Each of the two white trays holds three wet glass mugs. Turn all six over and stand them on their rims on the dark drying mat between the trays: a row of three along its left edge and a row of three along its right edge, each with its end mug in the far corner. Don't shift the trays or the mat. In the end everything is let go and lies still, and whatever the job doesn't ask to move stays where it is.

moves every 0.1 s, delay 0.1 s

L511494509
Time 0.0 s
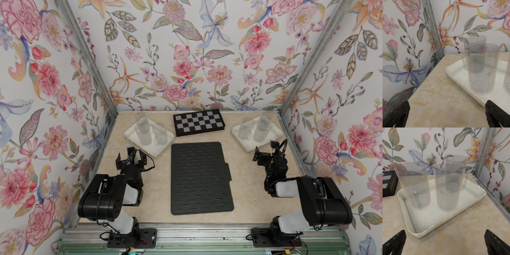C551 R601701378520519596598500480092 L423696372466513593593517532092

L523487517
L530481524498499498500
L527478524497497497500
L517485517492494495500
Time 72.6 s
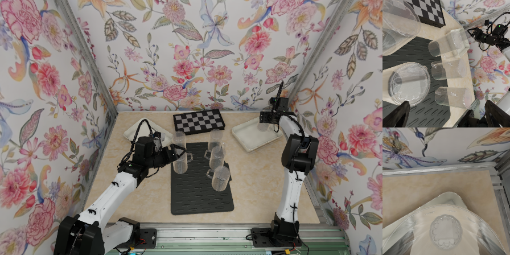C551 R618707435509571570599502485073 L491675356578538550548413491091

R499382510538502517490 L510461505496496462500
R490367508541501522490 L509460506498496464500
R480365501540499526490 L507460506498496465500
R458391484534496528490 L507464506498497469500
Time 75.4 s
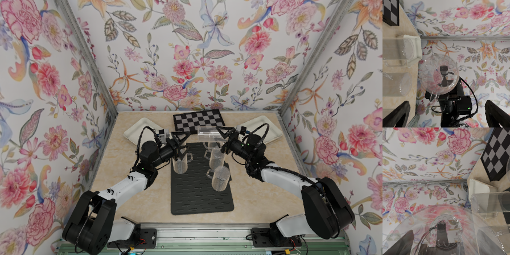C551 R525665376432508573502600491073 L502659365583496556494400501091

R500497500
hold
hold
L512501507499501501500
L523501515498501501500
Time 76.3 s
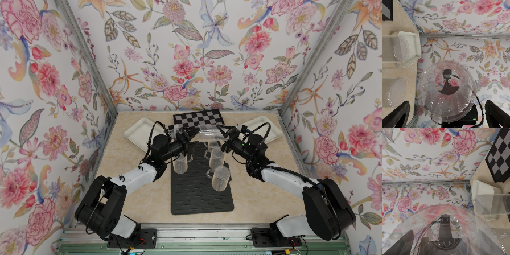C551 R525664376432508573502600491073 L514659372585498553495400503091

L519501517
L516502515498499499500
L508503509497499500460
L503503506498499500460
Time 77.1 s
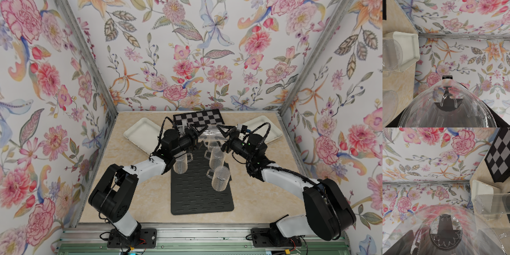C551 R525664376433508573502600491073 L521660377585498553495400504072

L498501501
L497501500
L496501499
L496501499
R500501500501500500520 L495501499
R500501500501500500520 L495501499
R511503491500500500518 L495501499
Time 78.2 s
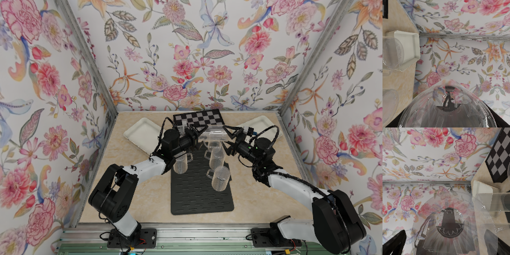C551 R533662370434505575501600494092 L521660377585498553494400506072

R523510470497498499500 L476505495500498504490
R511515482495498499500 L469507489500497509490
R503524491492498498500 L467503483502496512490
R498530498490498498500 L473500473504498516490
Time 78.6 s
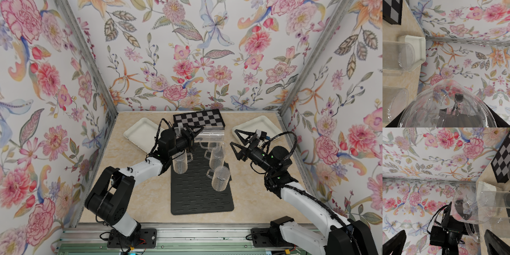C551 R541656362434499575499600501092 L514663376582506557500401510072

R498531500490498498500 L477502466504498519490
R498530500490498498500 L478508463504499524490
R499528501491499498500 L478514461503499528490
R499524501492499498500 L478517460503500531490
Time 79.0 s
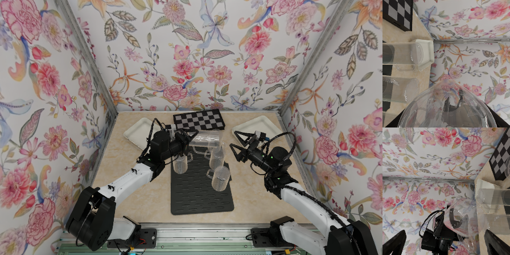C551 R540659361433502574500600498092 L508660368579515559514401506072

R500514501495500499500 L477520459502500533490
R501506501 L475520458503501536490
L473518457503503538490
L472516458505505539490
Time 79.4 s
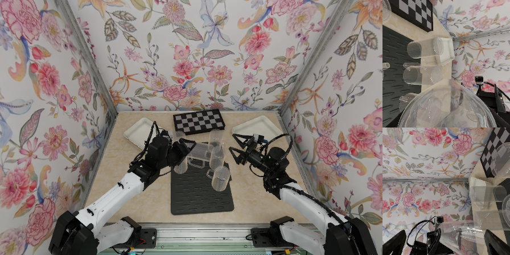C551 R540663361433507573502600492092 L502666354571540558547412504072

L471519459505506539490
L473530464504507539490
L474537470504508540490
L478542479504509539490
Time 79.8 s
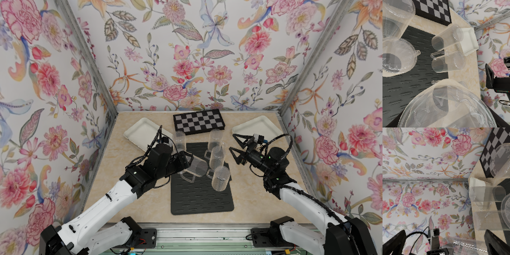C551 R540664361433507573501600492092 L497673342557561555575434496072

L480542486505510538490
L484543493505511537490
L486545496505512537490
L487543498505512534490
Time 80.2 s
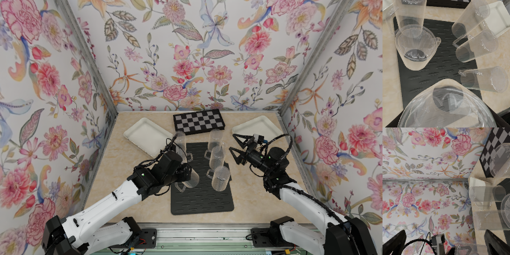C551 R540664361433507573501600492092 L494686338539576552592463485072

L487540498504512531490
L487539499503510525490
L488539499503508520490
L490535499502505513490
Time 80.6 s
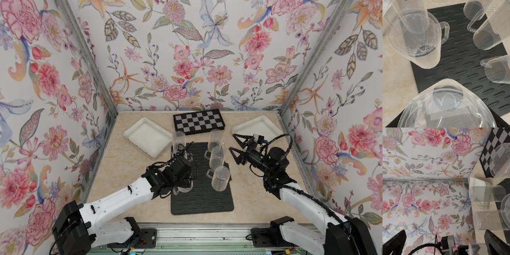C551 R540664361433507573501600492092 L491698337524583550596488475072

L493528500503504508490
L496515502503502503490
L498508502503502502490
L498504501502502502490
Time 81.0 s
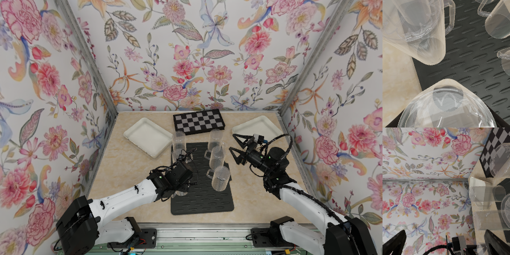C551 R540664361433507573501600492092 L490704337521584550596492473072

L497505500502501502490
L496505499
L495506499
L495505499
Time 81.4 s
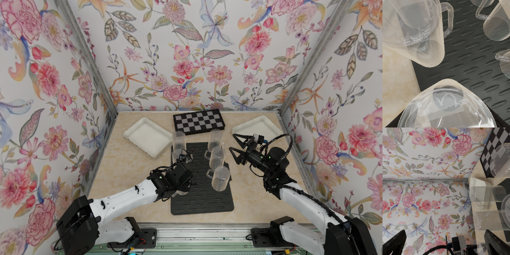C551 R540663361433507574501600492092 L491704337521583551596493472072

L496503499
L496503499
L496503500
L497503500
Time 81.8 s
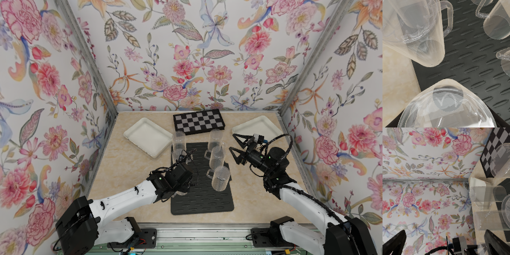C551 R540663361433507574501600492092 L490704337522583551595493471072

L497503500
L498503499
L498503499
L498503499
L498502499
L498502499
L498502499
L498502499
L498502499
L498502499
L498503499499500501520
L498503499499500501520
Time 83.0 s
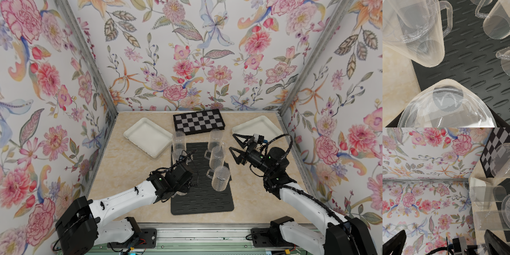C551 R540663361433507574501600492092 L491705337521583552595494471073

L497490494500500500518
L501469490501500496500
L501454483502501495500
L499444477502500494500
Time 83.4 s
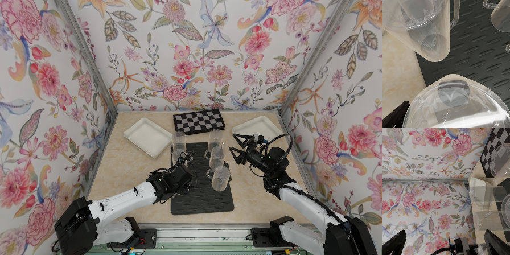C551 R540663361433507574501600492092 L487705335518584551596497471091

L496443472501500495500
L491447468500499496500
L490459471498498499500
L489469474497498500500
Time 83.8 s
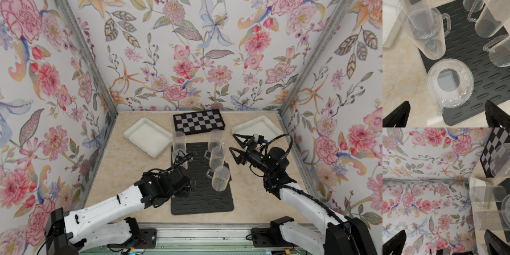C551 R540663361433507574501600492092 L487687326522582553595495468091

L491481483497497500500
L494488490498497499500
L498489495499498497500
L502487497500499495500
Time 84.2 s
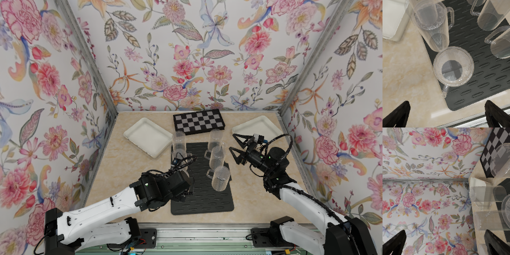C551 R540663361433507574501600492092 L483686323516584551596500471091

L505486497500500494500
L506486498500500494500
L506487498500500494500
L504492498500500496500
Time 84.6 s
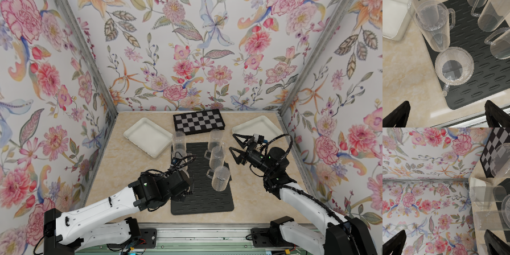C551 R540663361433507574501600492092 L484683323518583552596497471091

L503498498
L502501498
L502501499
hold
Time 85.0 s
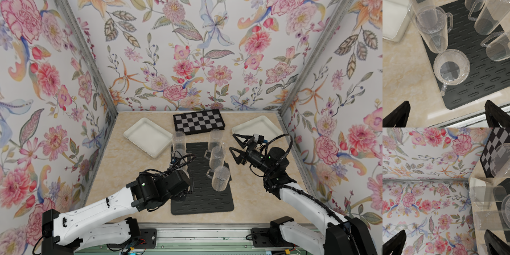C551 R540663361433507574501600492092 L485682322519583552596495472091

hold
hold
hold
hold
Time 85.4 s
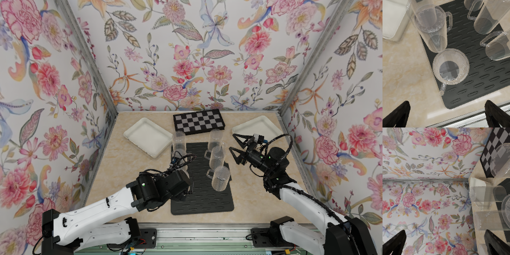C551 R540663361433507574501600492092 L485683322520583551596495471091

hold
hold
hold
hold
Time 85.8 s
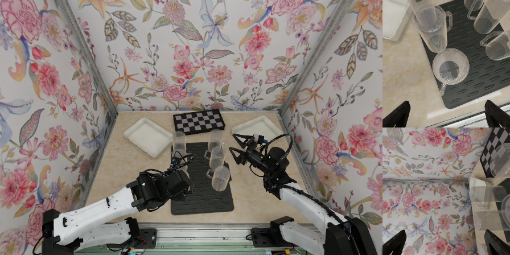C551 R540663361433507574501600492092 L485683322520584551596495471091

hold
hold
hold
hold
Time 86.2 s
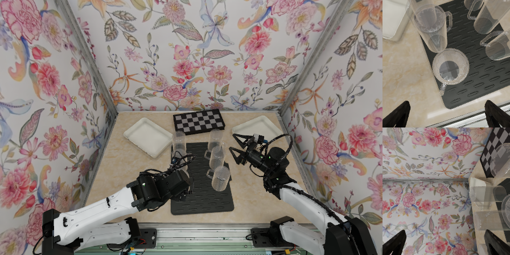C551 R540663361433507574501600492092 L485683322520584551596495471091

hold
hold
hold
hold
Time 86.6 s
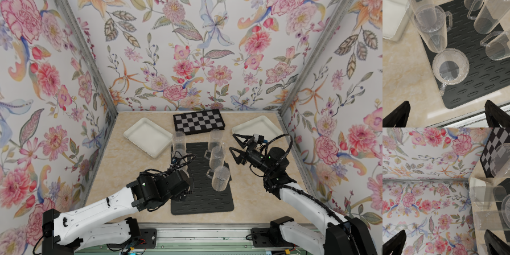C551 R540663361433507574501600492092 L485683322520584551596495471091

done
